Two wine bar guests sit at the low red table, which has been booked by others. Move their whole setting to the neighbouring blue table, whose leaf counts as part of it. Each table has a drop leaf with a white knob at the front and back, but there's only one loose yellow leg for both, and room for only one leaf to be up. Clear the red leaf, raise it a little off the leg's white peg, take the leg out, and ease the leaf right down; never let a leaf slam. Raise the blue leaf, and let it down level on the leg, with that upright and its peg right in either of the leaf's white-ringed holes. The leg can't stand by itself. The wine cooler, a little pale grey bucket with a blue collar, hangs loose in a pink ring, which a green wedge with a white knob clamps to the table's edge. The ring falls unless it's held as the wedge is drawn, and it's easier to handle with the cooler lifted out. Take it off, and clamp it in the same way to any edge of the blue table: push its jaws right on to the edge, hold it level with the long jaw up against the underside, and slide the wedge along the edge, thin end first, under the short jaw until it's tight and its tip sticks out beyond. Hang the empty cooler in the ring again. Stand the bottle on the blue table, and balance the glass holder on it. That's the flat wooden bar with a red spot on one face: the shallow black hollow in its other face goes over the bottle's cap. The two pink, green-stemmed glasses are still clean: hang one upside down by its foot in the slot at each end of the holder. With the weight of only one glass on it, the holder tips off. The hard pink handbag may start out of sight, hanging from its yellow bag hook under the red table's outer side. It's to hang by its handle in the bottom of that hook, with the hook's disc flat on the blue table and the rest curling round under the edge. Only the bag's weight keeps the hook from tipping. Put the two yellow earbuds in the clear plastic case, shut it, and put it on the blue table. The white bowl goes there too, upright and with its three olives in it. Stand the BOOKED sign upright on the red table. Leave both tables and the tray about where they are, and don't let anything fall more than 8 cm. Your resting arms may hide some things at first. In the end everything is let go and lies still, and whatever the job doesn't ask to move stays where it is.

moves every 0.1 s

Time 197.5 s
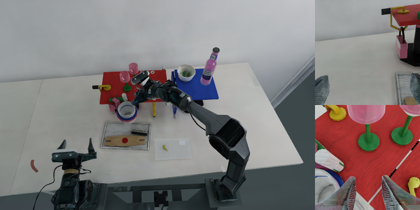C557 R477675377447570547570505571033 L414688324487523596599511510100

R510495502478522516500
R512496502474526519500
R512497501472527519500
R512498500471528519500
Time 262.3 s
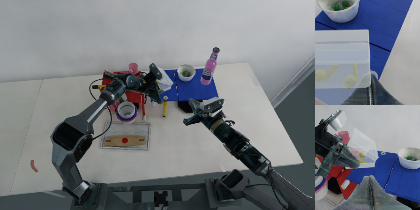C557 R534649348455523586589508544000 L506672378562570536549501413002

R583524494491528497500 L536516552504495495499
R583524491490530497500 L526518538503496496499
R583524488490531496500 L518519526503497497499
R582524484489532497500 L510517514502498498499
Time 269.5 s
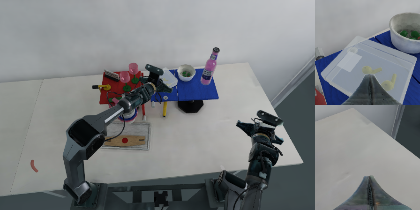C557 R602669333541555573587499452000 L505676398540550577589501454000

L502501500
L501501500
hold
hold
L498491496
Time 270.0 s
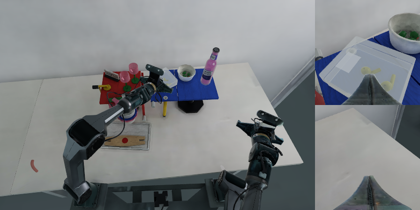C557 R602669333541555573587499452000 L506676398540549577588501453000

L496480493
L483476478497496500500
L470473463494493500500
L455483451491489501500
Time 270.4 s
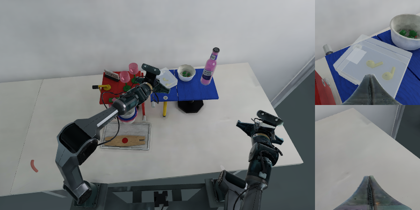C557 R602669333541555573587499452000 L500670391537552577590501456000

L447496444488487503500
L441505442488486503500
L438507442489486503500
L440508445491486503500
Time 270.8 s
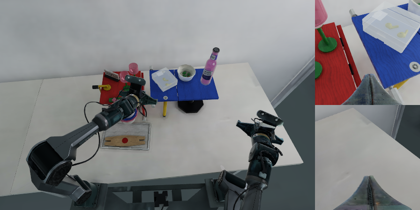C557 R602669333541555573587499452000 L482671371525562574595498470000

L443509448493486503500
L451513456494488503500
L457516463494490504500
L468514472495493503500
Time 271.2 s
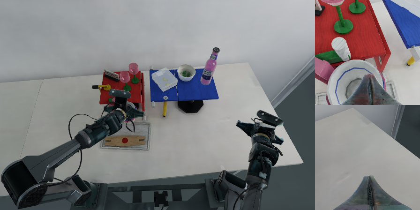C557 R602669333541555573587499452000 L467676357515568572598499481000

L475512479496494503500
L485506487498496502500
L492502493
L495499497
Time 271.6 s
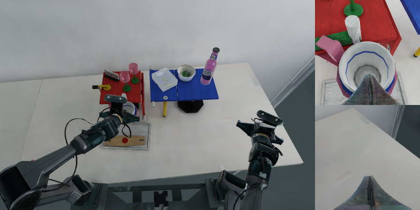C557 R602669333541555573587499452000 L463678353511570570599500484000

L496498498
L496498498
L496498498
L497498499
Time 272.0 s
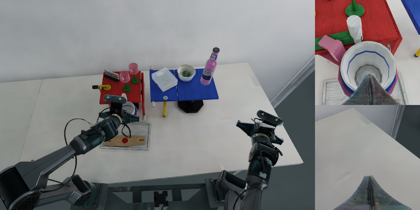C557 R602669333541555573587499452000 L463678352511570570599500485000

L498499499
hold
hold
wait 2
L500500500500500500540
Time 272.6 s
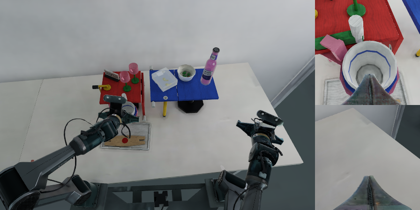C557 R602669333541555573587499452000 L462678352510570570599501485006

L500500500500500500540
L500500500500500500540
L500500500500500500540
L500500500500500500540
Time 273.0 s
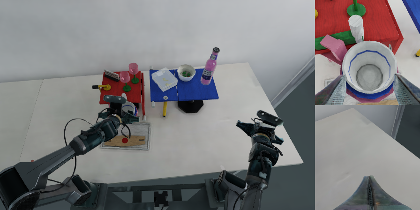C557 R602669333541555573587499452000 L462678352510570570599501485068

L500500500500500500539
L500500500500500500522
L500500500500500500508
hold
